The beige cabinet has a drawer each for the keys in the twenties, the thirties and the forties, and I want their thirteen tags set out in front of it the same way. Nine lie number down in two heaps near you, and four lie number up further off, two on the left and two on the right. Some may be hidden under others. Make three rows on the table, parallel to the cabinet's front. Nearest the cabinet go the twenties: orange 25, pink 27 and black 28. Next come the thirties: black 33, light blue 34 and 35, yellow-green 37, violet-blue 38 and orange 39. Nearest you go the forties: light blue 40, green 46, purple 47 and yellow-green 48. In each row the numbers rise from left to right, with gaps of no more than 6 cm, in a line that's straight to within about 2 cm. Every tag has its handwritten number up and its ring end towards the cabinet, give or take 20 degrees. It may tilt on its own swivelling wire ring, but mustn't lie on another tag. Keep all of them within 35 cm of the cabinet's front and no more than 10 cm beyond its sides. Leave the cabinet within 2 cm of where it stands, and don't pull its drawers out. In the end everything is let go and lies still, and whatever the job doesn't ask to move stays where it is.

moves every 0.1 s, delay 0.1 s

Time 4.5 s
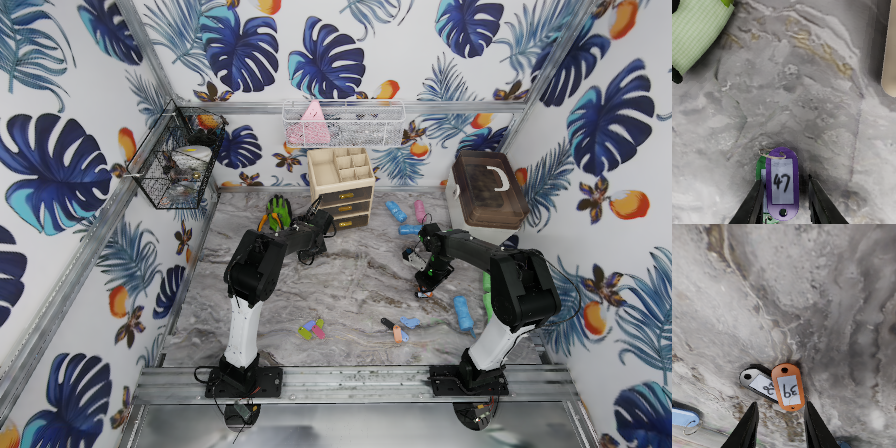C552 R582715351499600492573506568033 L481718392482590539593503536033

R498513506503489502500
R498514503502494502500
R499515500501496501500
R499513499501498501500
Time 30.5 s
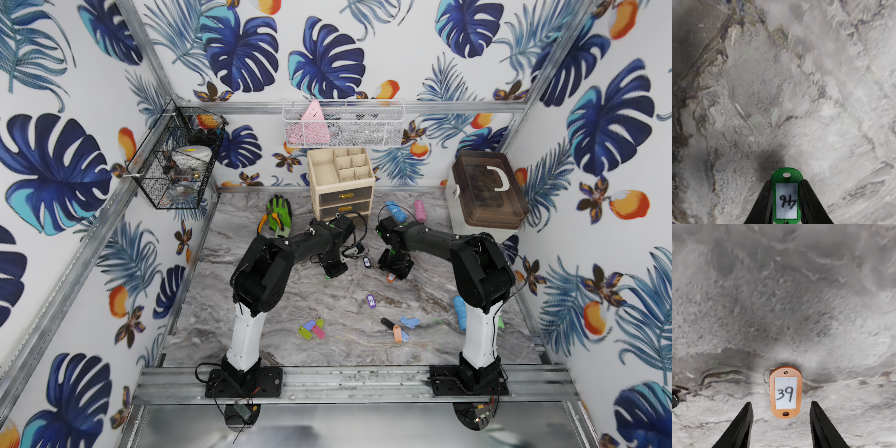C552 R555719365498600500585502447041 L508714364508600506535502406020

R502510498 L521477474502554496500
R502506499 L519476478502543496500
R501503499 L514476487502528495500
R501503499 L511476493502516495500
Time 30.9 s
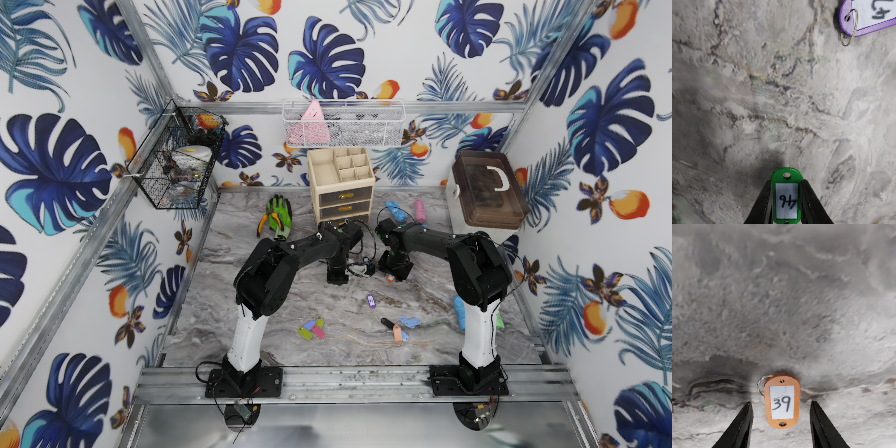C552 R555721364499600499585500447041 L512714356508600499490500401020

R501503499 L509476498502509495500
R501503499 L509476500503505494500
R501503499 L509476500503504494500
R501502500 L509477500502503494500
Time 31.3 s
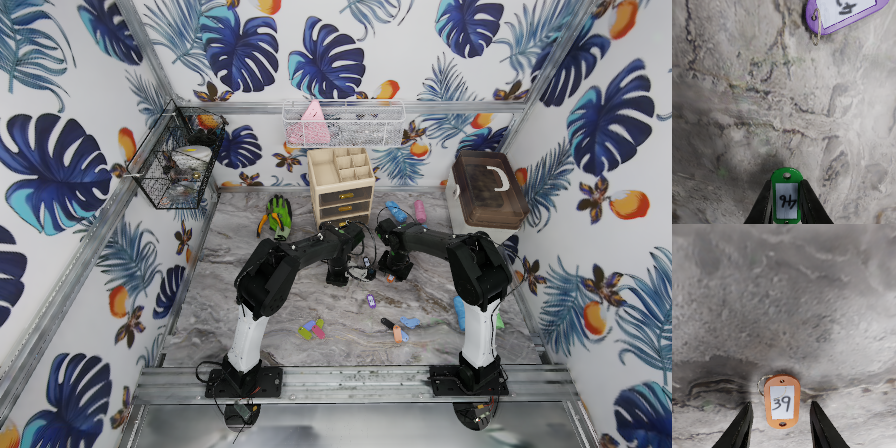C552 R555721364499600499585500447041 L512714356509600499484500401020

R501502500 L508479500502502495500
R501502500 L507484500502501496500
R501502499 L504492499
R501502499 L501499498
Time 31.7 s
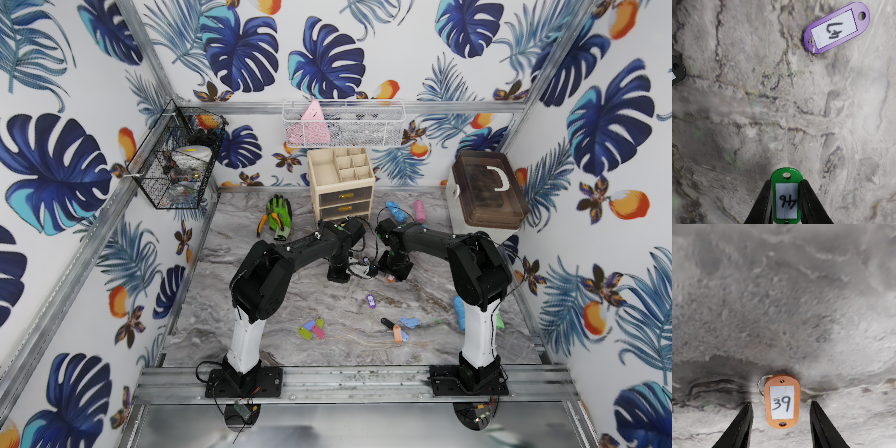C552 R555721364499600499585500447041 L514708356514599501482504402020

R501502499 L499502499
R501502500 L499502500
R501503500 L499502500
R501502499 L499502500
R501502499 L499502500
R501502500 L499502500
R501502500 L499502500
R501502499 L499502500
R501502499 L499502500
R501503499500500499472 L499502500
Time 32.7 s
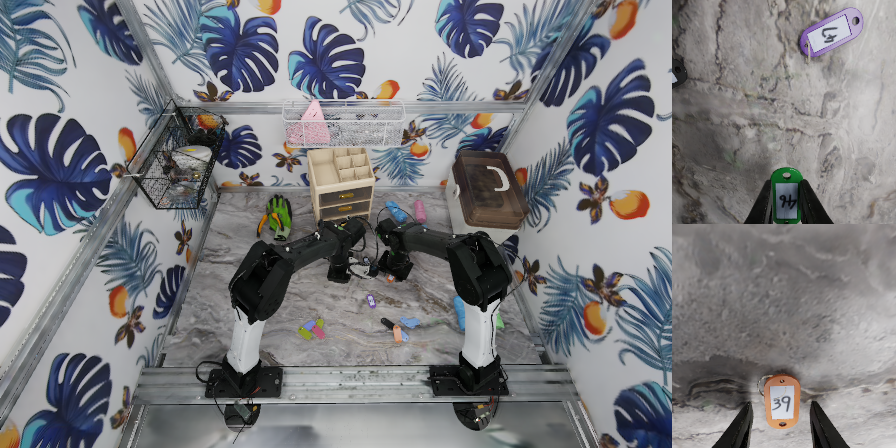C552 R555721364499600499585500447041 L514708356514599501482503402020

R501503499500500499472 L499502500
R501503499499500499485 L499502500
R501502498499500499494 L499502500
R501498498500494499494 L499502500
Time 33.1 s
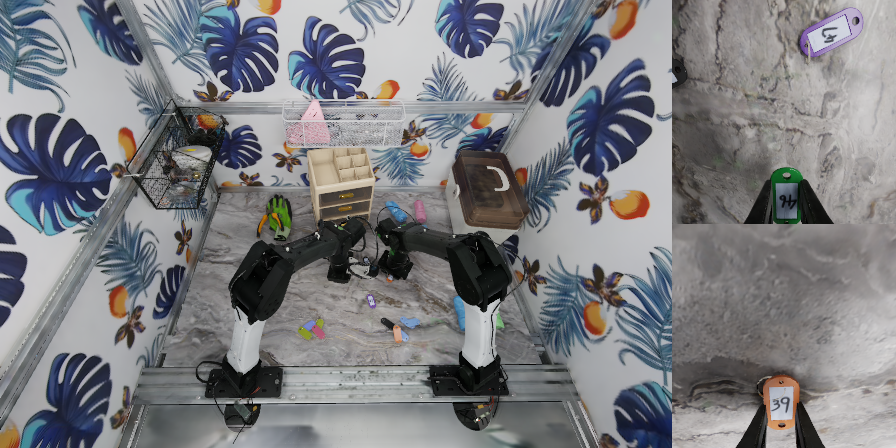C552 R555721364499600499585500447021 L514708356514599501482503402020

R501493499500487499494 L499502500
R501486499501474498504 L499502500
R501480499503464498500 L499502500
R502479499503459497500 L499502500
R503478499504458498500 L499502500
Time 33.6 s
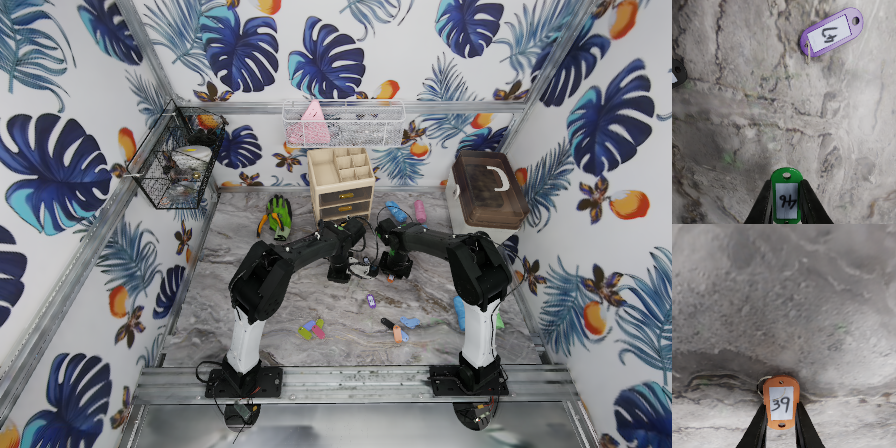C552 R556721364501600499596498471021 L514708356514599501482503402020

R502482500505461499500 L499502500
R500487500506464500500 L499502500
R499490502506470500500 L499502500
R497492505506475501500 L499502500
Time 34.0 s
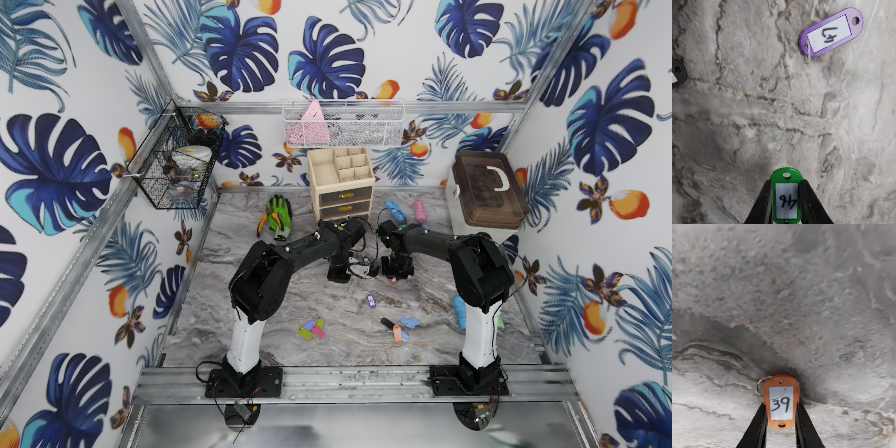C552 R558721363503600500600497504021 L514708356514599501482503402020

R497494504505480501500
R497495503505484501500
R497495503504489501500
R497495503504493500500
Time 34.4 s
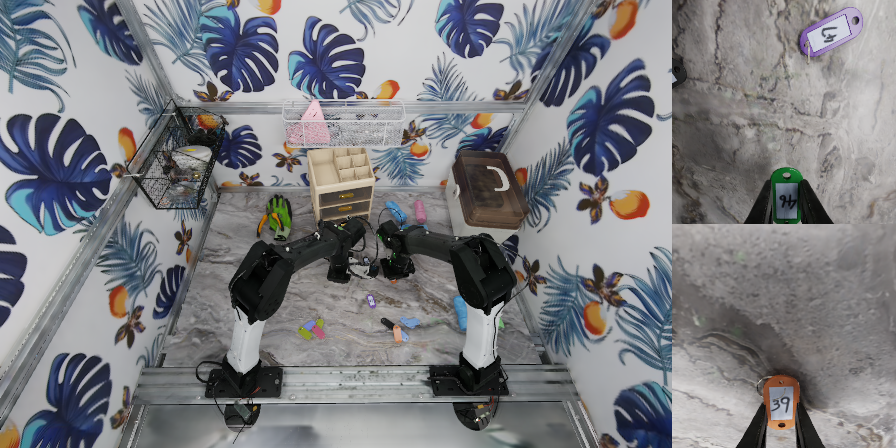C552 R557721363502600503598498518021 L514708356514599501482503402020

R498495502503495500500
R498495502503497500500
R498495502503497501500
R498495502503497501500
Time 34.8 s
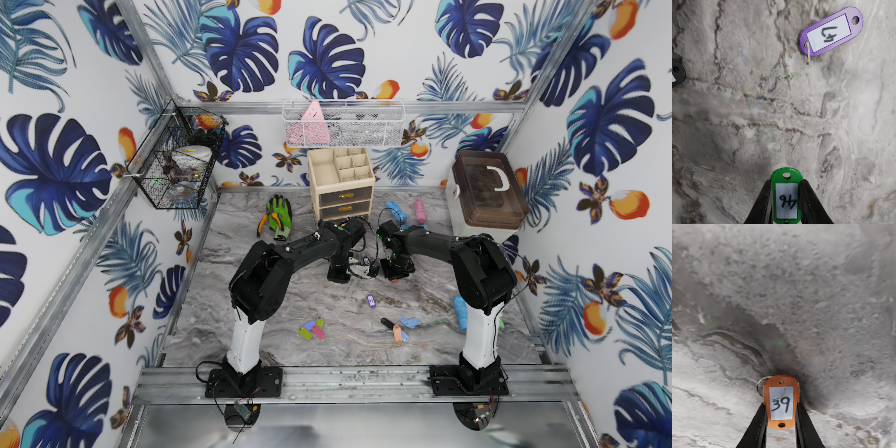C552 R557721363502600503598497520021 L514708356513599501482503402020

R498495502503498500500
R498495502
R498495502
R498496502
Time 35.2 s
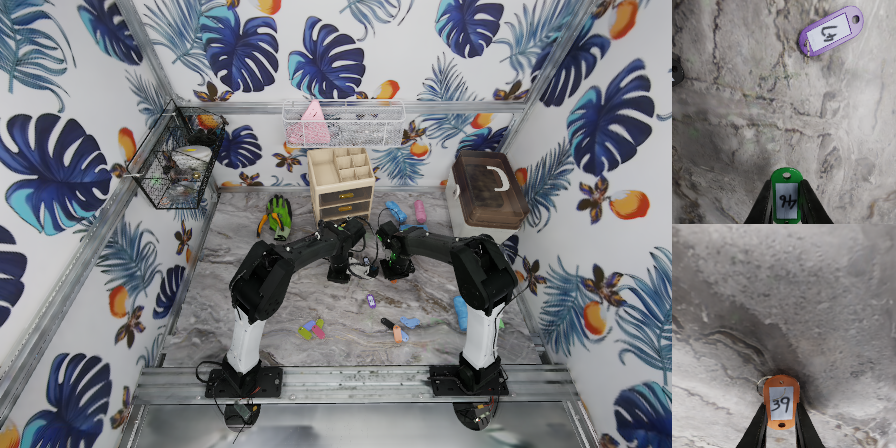C552 R557721363503600505597496522021 L514708356513599501482503402020

R498496502
R498496501
R498496501
R499496500
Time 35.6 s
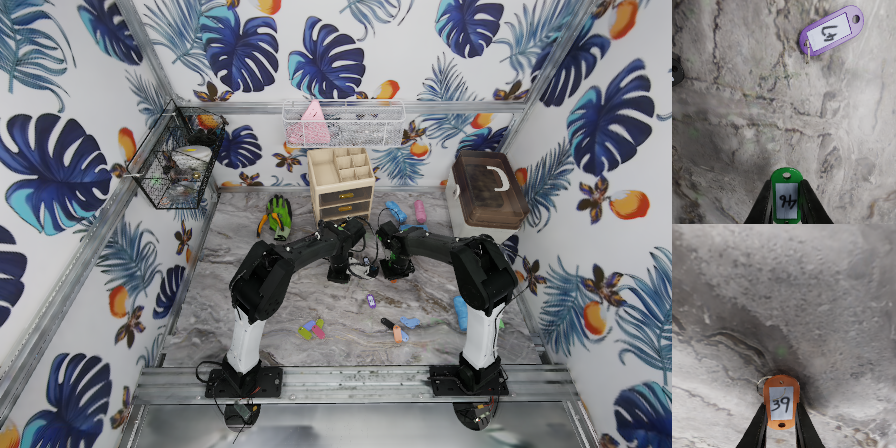C552 R557721364502600505597496522021 L514708356513599501482503402020

R499496500
R499497500
hold
hold
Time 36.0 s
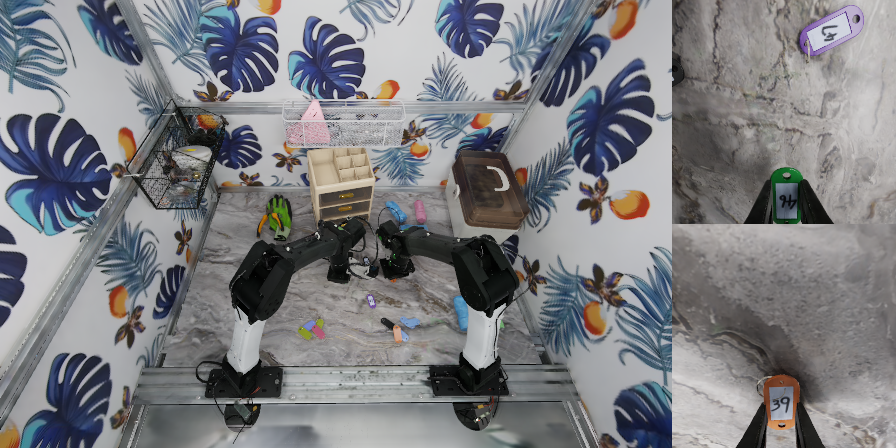C552 R557720364502600506597497522021 L514708356513599501482503402020

R500500499499500501490
R500499499499500501514 L504500494500509500500
R500499499499500501513 L508499488500517501500
R501485500499500500510 L514499480500534501500
R501471500 L519499474500548502500
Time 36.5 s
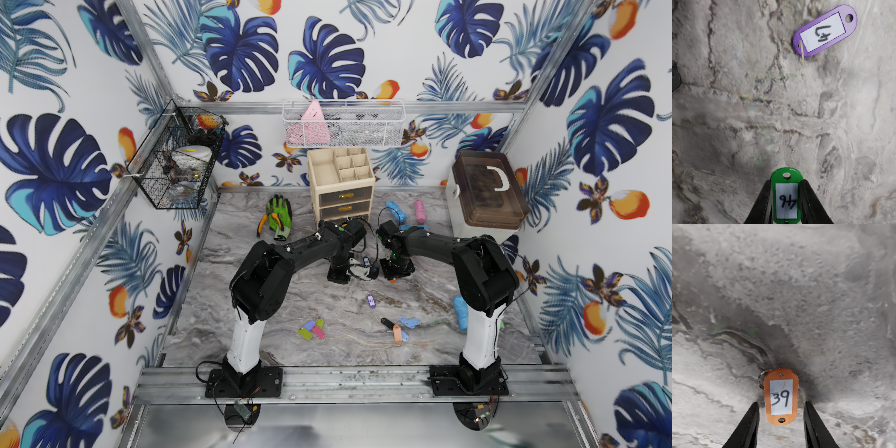C552 R557720363502600505597496523032 L515709354512599499471503404020

R517463501 L522498472500559501500
R533462501 L522496473500564500500
R544475498 L520498473500564500500
R548488497 L518501472499562501500
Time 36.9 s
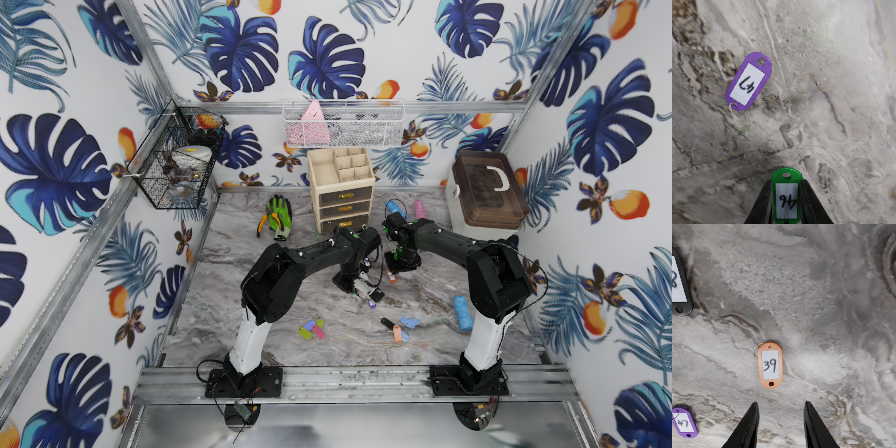C552 R564707365501600509598498521032 L522710346508599493424501435020

R530500493496498499500 L514506477499549501500
R515506491496497499500 L511510482499537501500
R503505494497496499500 L505512490500522500500
R501504496498497500500 L503513495500513500500
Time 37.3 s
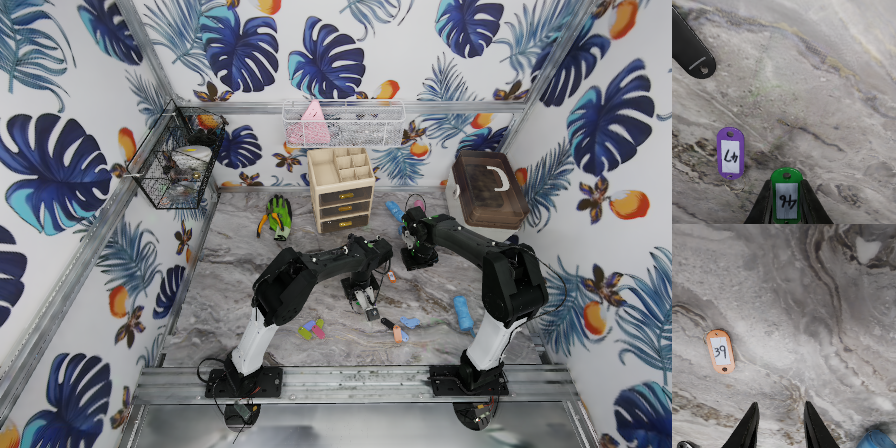C552 R572706365502600507598497521032 L526714340503599489404499470020

R500503497 L502512498500507499500
R500503497 L502513498500505499500
R500503497 L502511498500504499500
R501503498 L502509498500503499500
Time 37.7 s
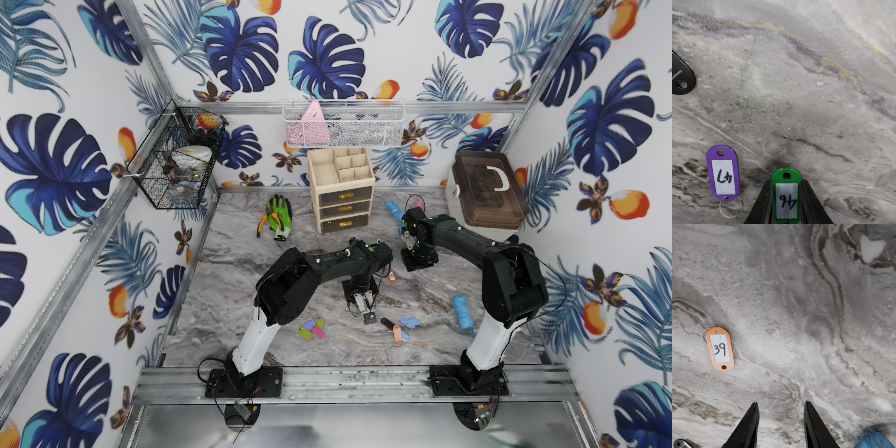C552 R572706365502600506597497522032 L526717339503599489403500474020

R501502498 L503506498500503499500
L502503498
L502502498
L501501497
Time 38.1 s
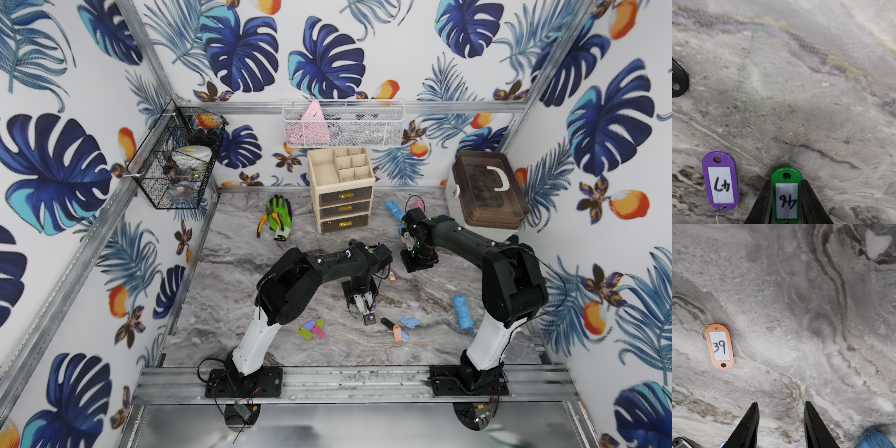C552 R572707364502600506597497523032 L526719340504599489403501474020

L501501497
L500501497
L500501497
L500501497
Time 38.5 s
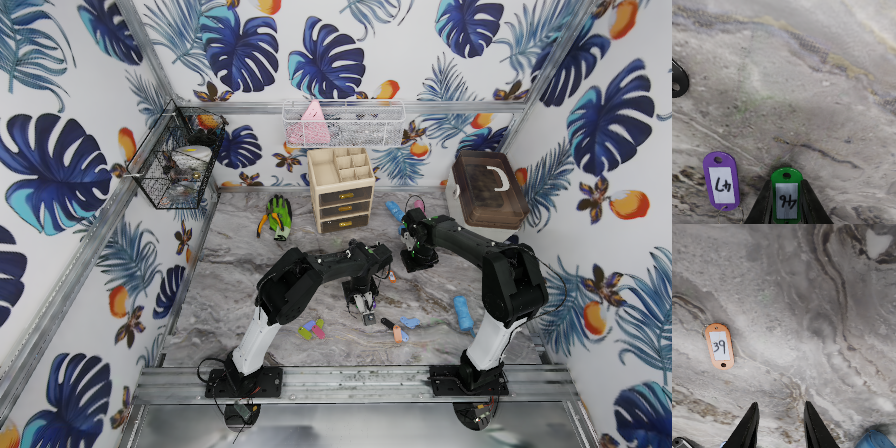C552 R572707364502600506597497523032 L526719340504599489403501476020

L500501497
L501500498
hold
hold
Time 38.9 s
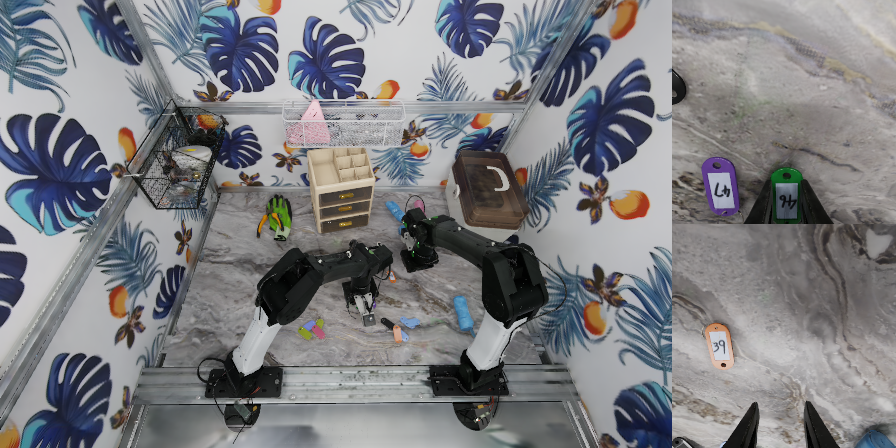C552 R572707364502600506597497523032 L526719339503599489403500477020

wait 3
L500498500500500500514
L501498500500500500513
R498501490500509500500 L500486500500500500509
R496502480499517500500 L500474500
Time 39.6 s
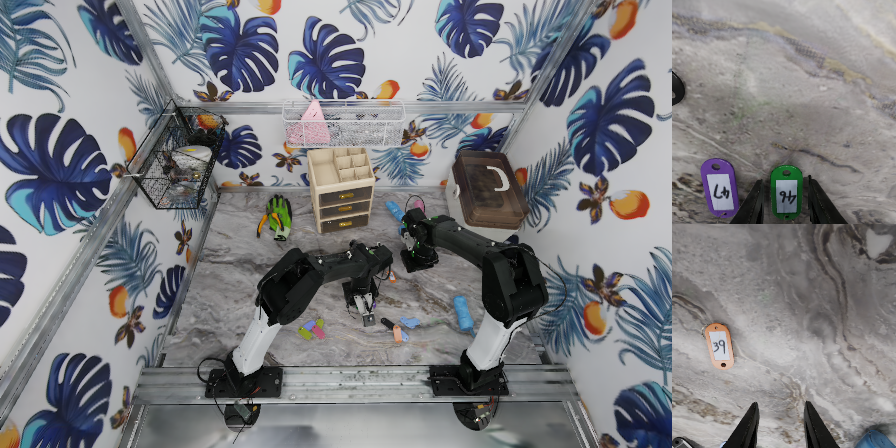C552 R572707363502600505598497522032 L526719339503599489403500477032

R493502468499534500500 L496468500500493500500
R488499463501546501500 L491466500501486500500
R488498461501558501500 L484470500502469501500
R489499461501565501500 L482472501504455502500
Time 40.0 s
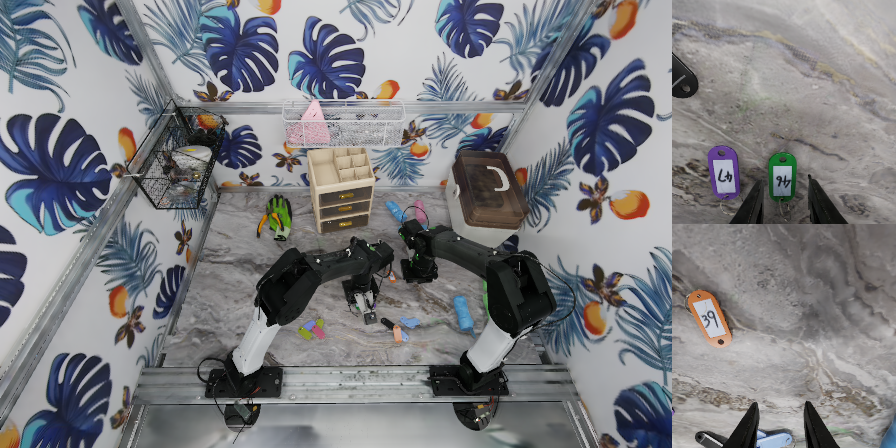C552 R570709350503600500599497488032 L525713338502599488405498468032

R490500462500569501500 L479479502504444503500
R490501460499571500500 L479485504504437504500
R490501458498570500500 L479489507505434504500
R490501456498569500500 L481489510507432504500
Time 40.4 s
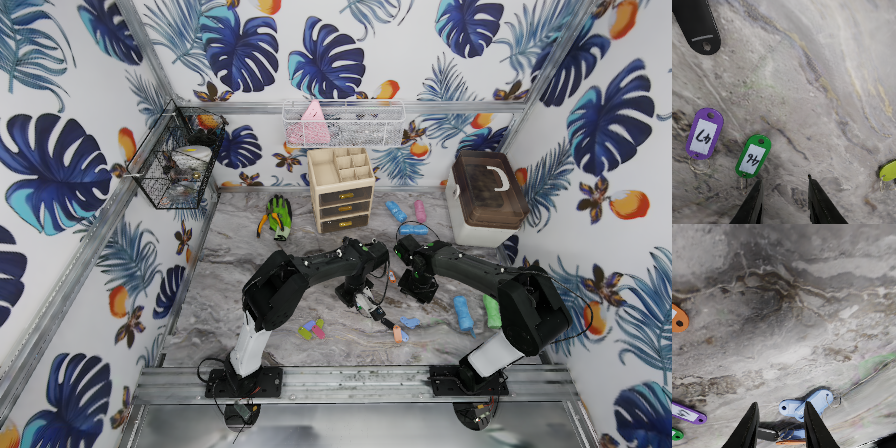C552 R567709337503600497573496431032 L519710336501600490435493425032

R492501461498557500500 L483488512509434503500
R494501467498546500500 L484487513509436502500
R497500482499531499500 L485488513509447501500
R499500491499519499500 L487489513508457500500
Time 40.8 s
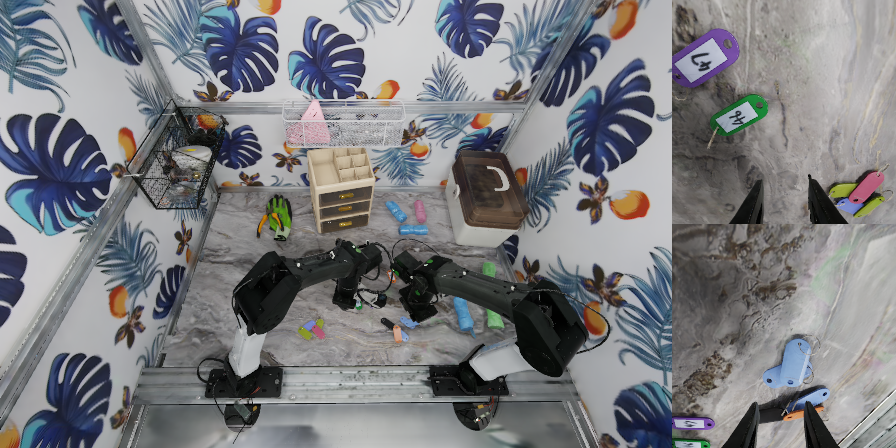C552 R565710326500600495534495406032 L514710336497600494487494401032

R500499497500511499500 L492490512508472499500
R501500498500506499500 L496490511507483498500
R501500498500503499500 L499490511507490498500
L500490511506493497500
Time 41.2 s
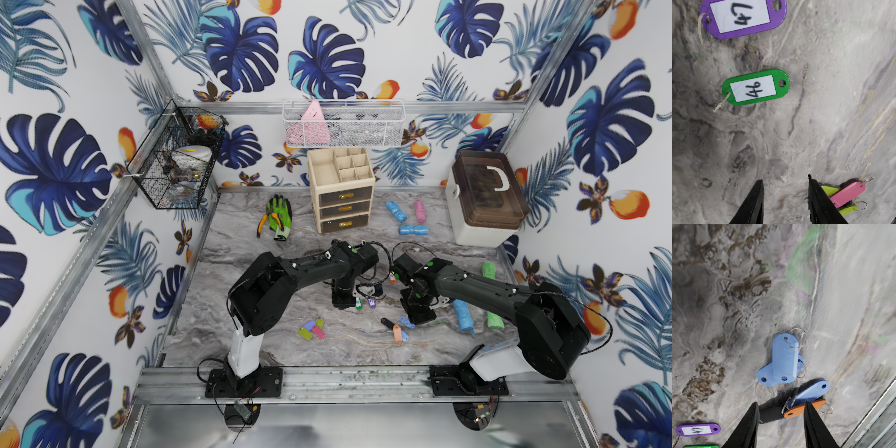C552 R564710325500600495526495404032 L512710336496600495507496400032

L500490511506495497500
L500490510506496497500
L499491509505497498500
L499494506504498498500
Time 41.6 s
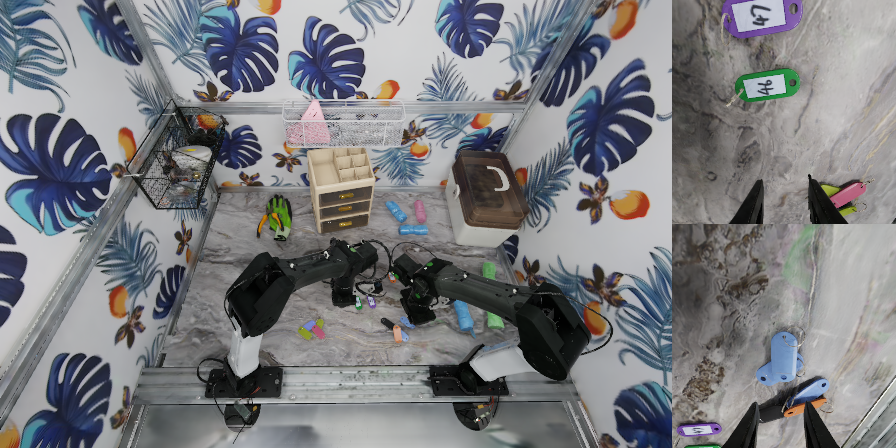C552 R564710325499600495525495403032 L512707338498600499511500401032

L499498503
hold
hold
hold
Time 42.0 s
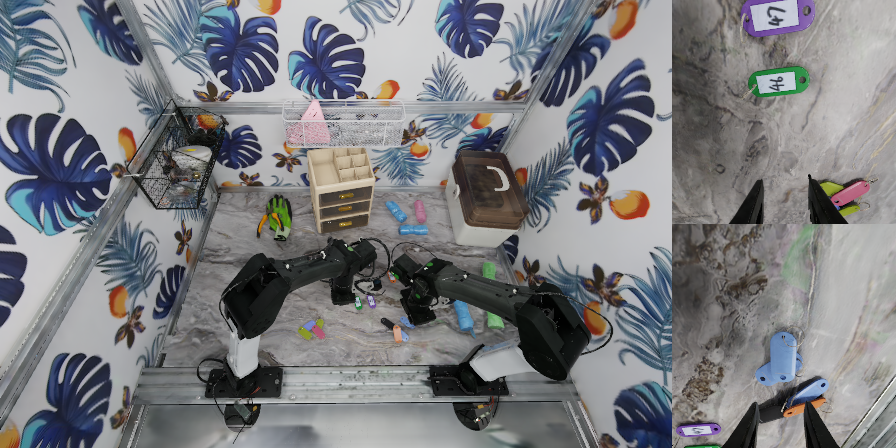C552 R564710325500600495525495403033 L512707339498600501512501401032

hold
L492501495499505501500
L483502490499510501500
L469502482499521500500
L461500478500531499500
L458499476501541498500
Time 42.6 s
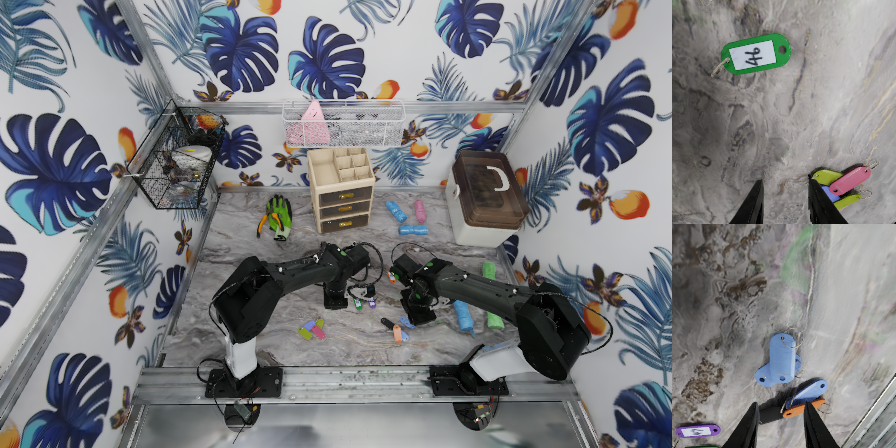C552 R565710325500600495525495403033 L502708333497600500499500400032

L459500476501547498500
L460502477500547499500
L460503478500546499500
L468503482500537499500
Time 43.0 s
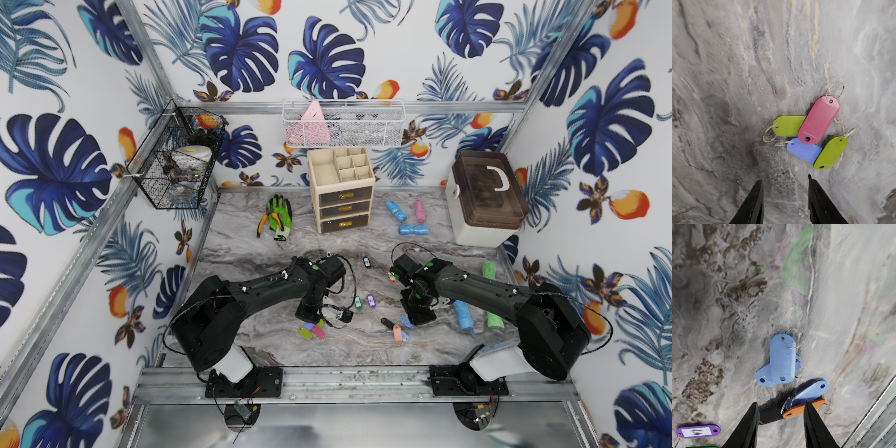C552 R565710325500600495525495403033 L488708324499600500460500409032

L475502485500529500500
L488502492499520500500
L495502496499512501500
L498502498498507501500
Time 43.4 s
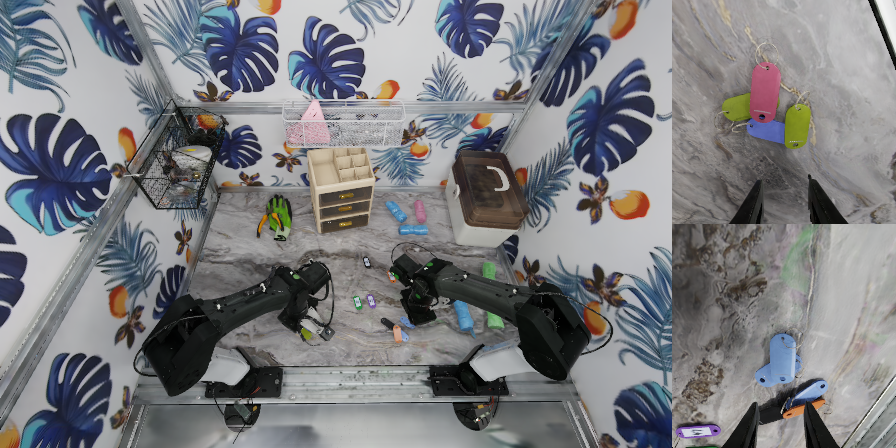C552 R565710325500600495525495403033 L482708321500600502441502419032

L499502497498505501500
L499502497498504501500
L499502497498503501500
L499502497
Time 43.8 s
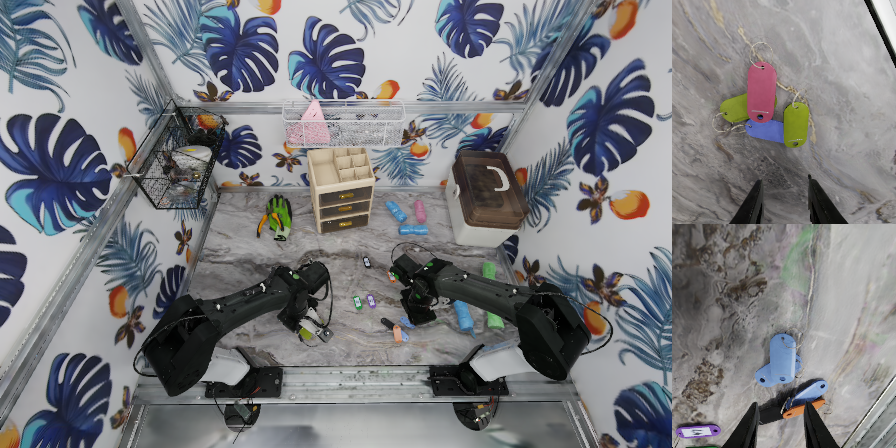C552 R565710325500600495525495403033 L482708321500600502438502421032

L499502497
L499502497
L499502497
L499502497
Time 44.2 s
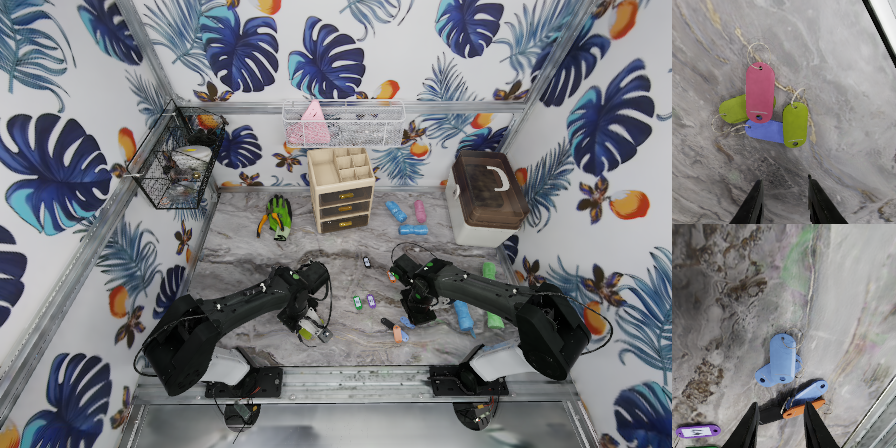C552 R565710325500600495525495403033 L482708321500600501438501422032

L499501498
L499501498
L500501498
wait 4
L500508495503499497500
L500516490507499494500
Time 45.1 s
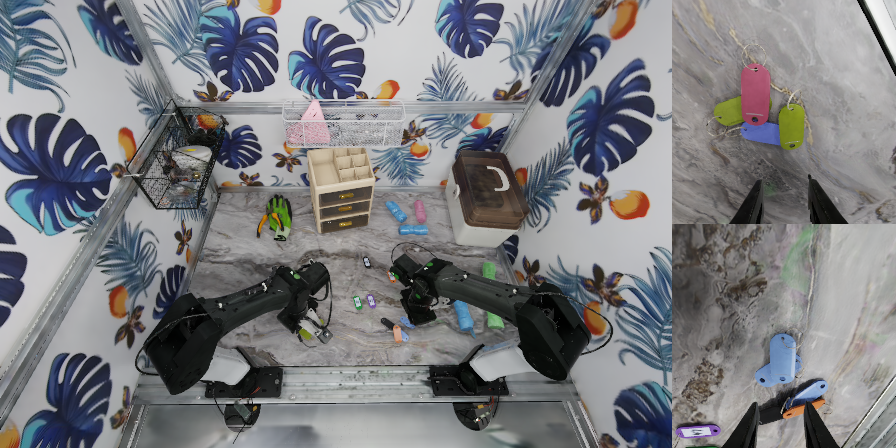C552 R565710325500600495525495403033 L481709320499600500438499422032

L502520493509499492500
L509516502511499490500
L515512512510498491500
L515510514509499493500
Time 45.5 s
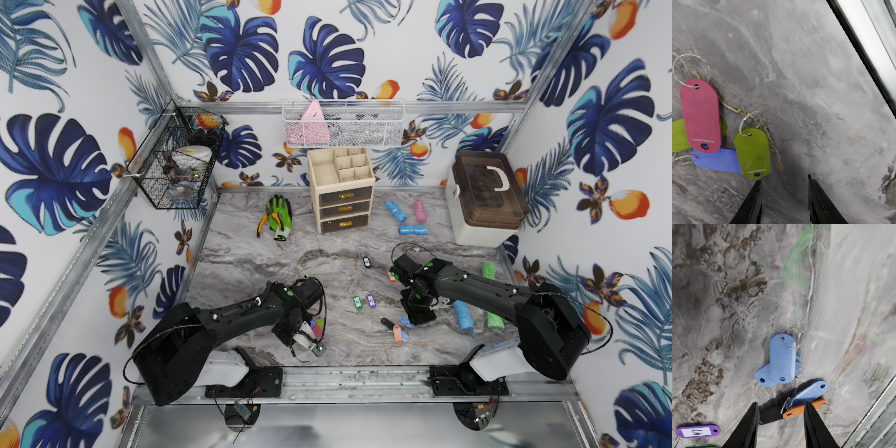C552 R565710325500600495525495403033 L478717315502600503438504422032

L514508514507499494500
L511508512506499496500
L509506510505499497500
L508507509504499497500
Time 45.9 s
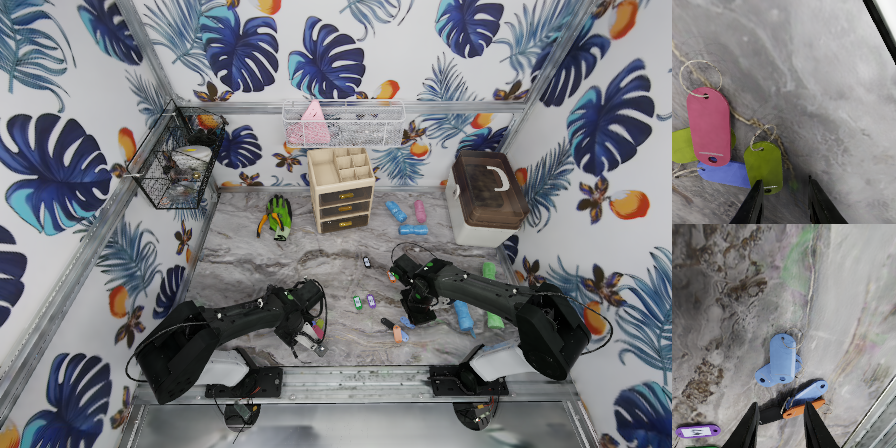C552 R565710325500600495525495403033 L480719316505600505438507422032

L507507508504499498500
L507507508504500498500
L507506508505500497500
L508505509505499497500
L507506508504499497500
L507506508504499498500
L507506508504500498500
L507506508504500498500
L507506508504500497500
L507505508505500497500
L507506508504500497500
L507506508504500498500
L507506508504500498500
L507500508505499497500
L507494508505499497500
L508496509505499497500
L508498509505499497500
L508500509505499497500
L509503510505499497500
L508505510505499497500
L508506509505499497500
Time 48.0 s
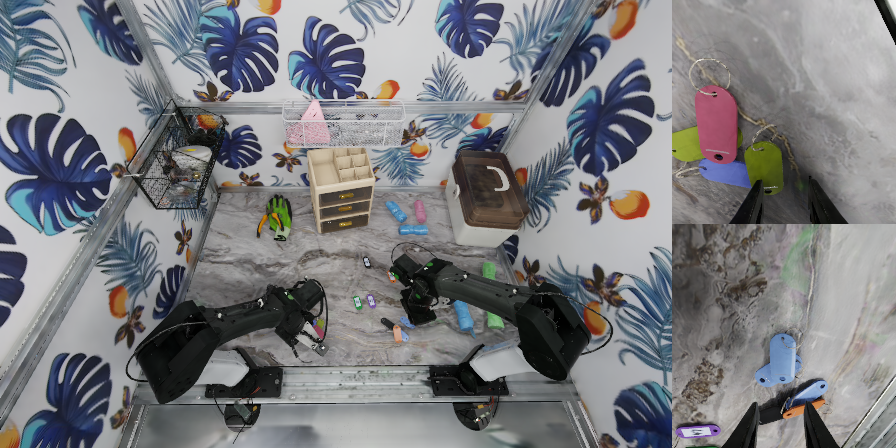C552 R565710325500600495525495403033 L480719317506600506439508421032

L507506508504499498500
L506506507504499498500
L506506507504499498500
L506506507504499498500
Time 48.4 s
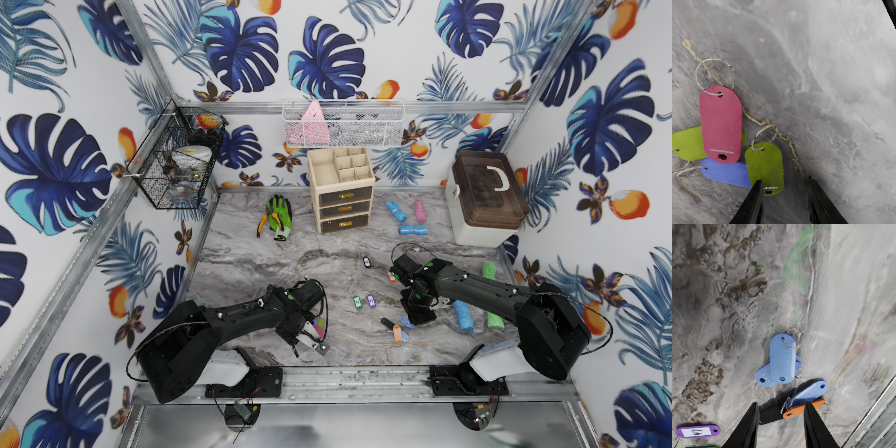C552 R565710325500600495525495403033 L481719317506600507439509421032

L505506507504500498500
L505506506504500499500
L505506506504500499500
L505506506504500499500
L505506506503500499500
L504506506503499499500
L504506506503499499500
L505505506503500498500
L505505506503500499500
L504506506503499499500
L504506506503499499500
L505505506503499498481
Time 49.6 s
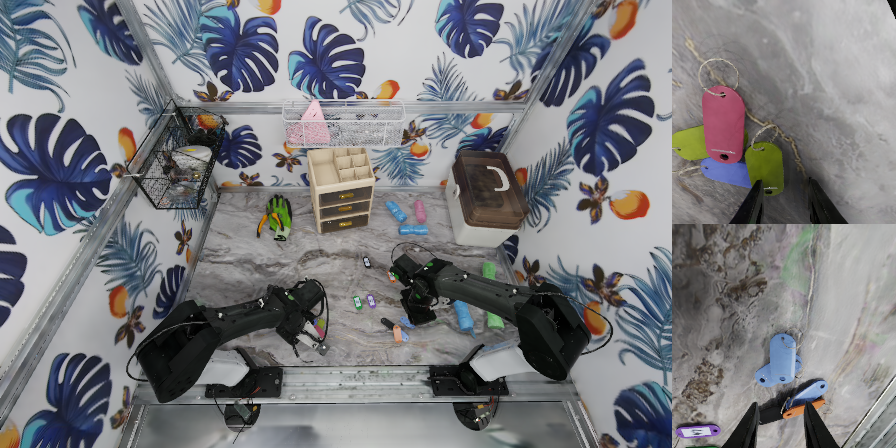C552 R565710325500600495525495403033 L481719317506600507439510421032

L505506506503500498481
L502506503502500499490
L499506500
L499494499
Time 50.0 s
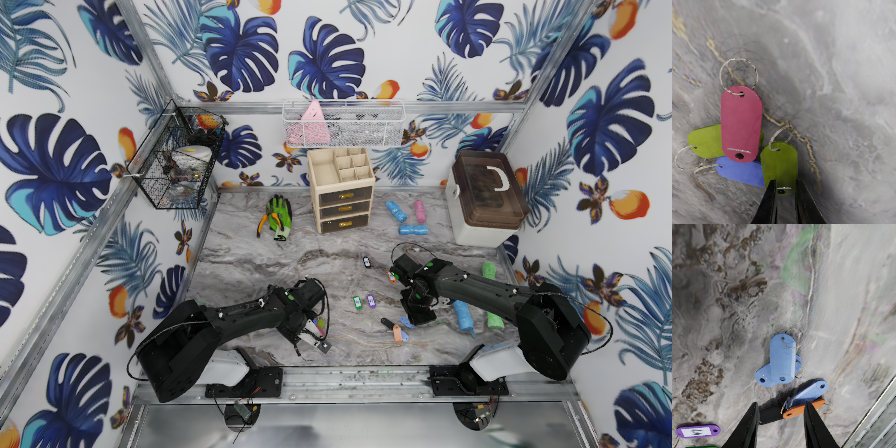C552 R565710325500600495525495403033 L482719319508599510439513422014

L499481499
L500471500
L502462503
L505470505
L502482503
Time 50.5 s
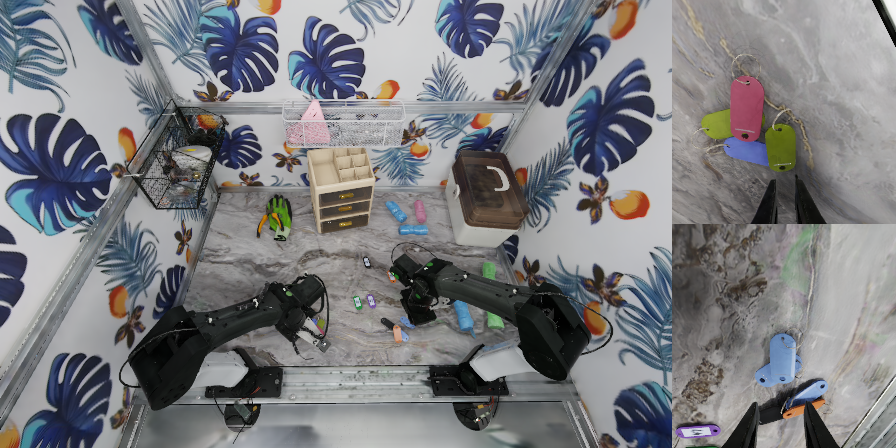C552 R565710325500600495525495403033 L482711319508599510439513422014

L501492501
L502493503
L505493505503500498500
L506492506503500498500
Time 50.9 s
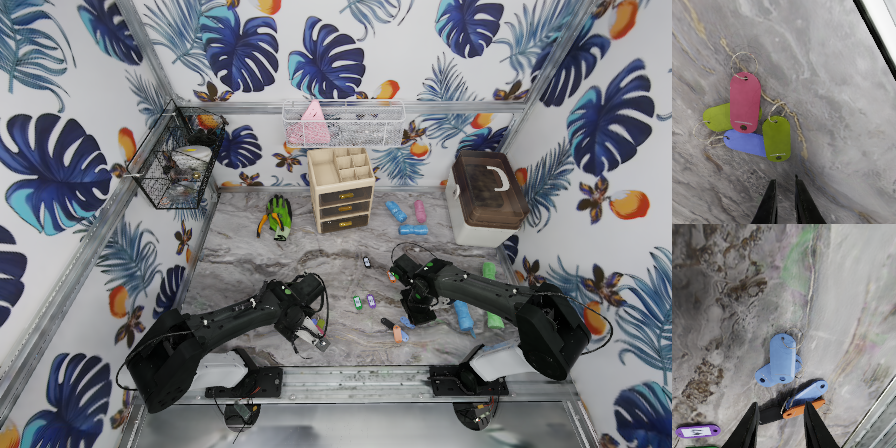C552 R565710325500600495525495403033 L481711318506600508439510421014

L506492506503500498500
L505493505503500498500
L503497503
hold
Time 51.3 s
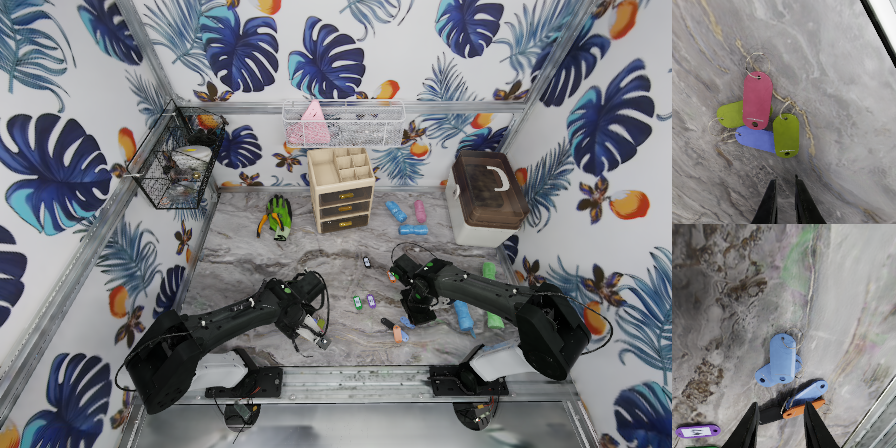C552 R565710325500600495525495403033 L482709319508599510439513422014

hold
hold
hold
L500509501499499501519
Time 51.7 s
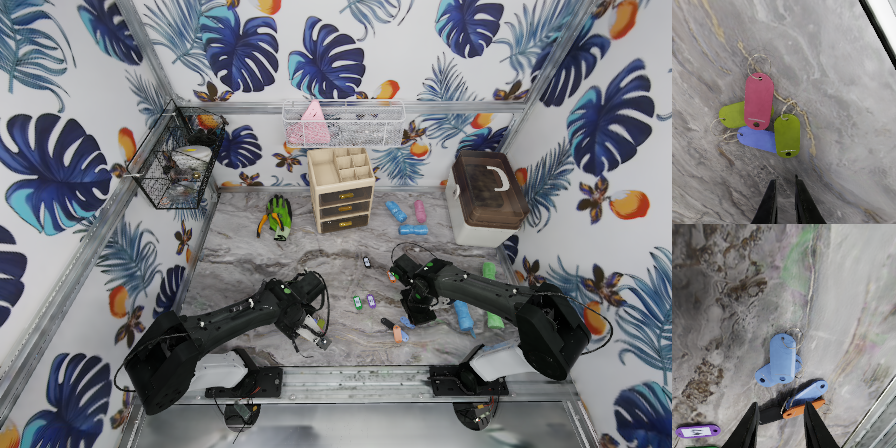C552 R565710325500600495525495403033 L482709319508599510439513422014

L501517500498499502519
L501523500498499503510
L500526499498499503500
L499523499
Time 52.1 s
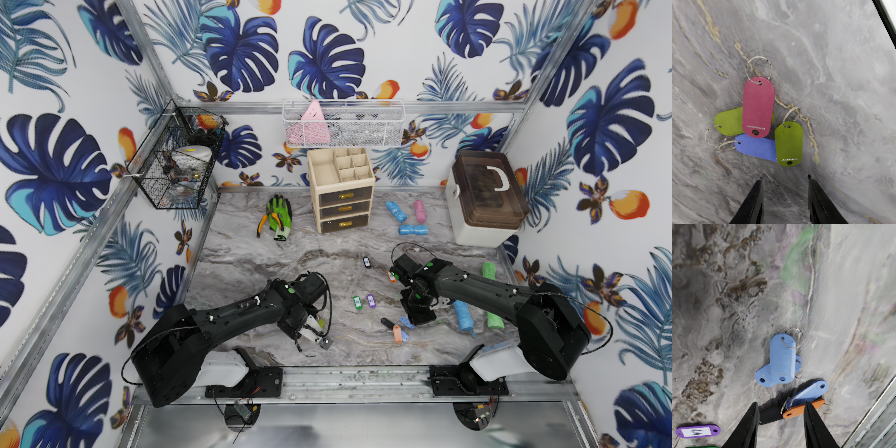C552 R565710325500600495525495403033 L483714319506600508439510421032

L499520500
L499516500
L499515500
L498513500
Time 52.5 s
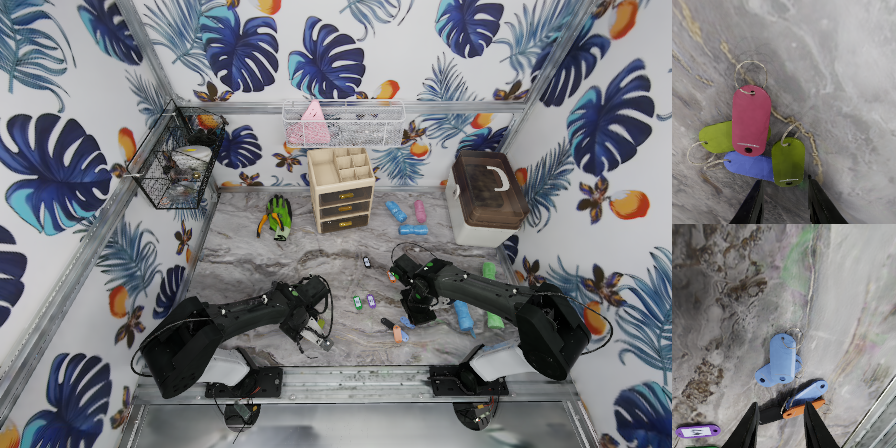C552 R565710325500600495525495403033 L483717319506599508440510421032

L498513499
L497511498
L496509497
L495507497
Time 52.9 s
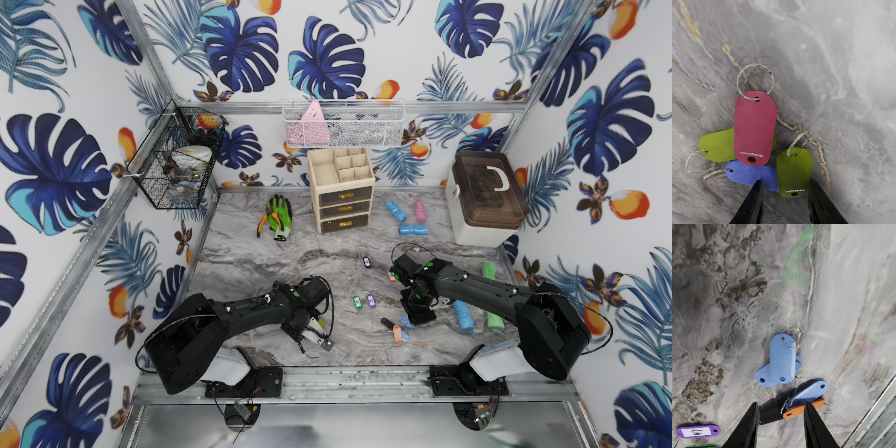C552 R565710325500600495525495403033 L484719320506599509440511421032

L495507496
L495507496
L495507496
L495506496
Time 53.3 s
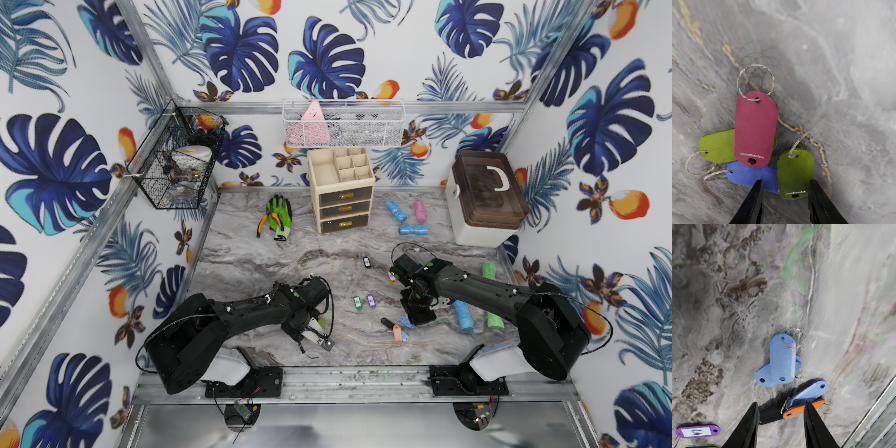C552 R565710325500600495525495403033 L484719320506599509440511421032

L496504497
L496504497
L496504497
L496503497
L496503497
L496503497
L496503497
L496503497
L496503497
L496503497
L496504497498500501481
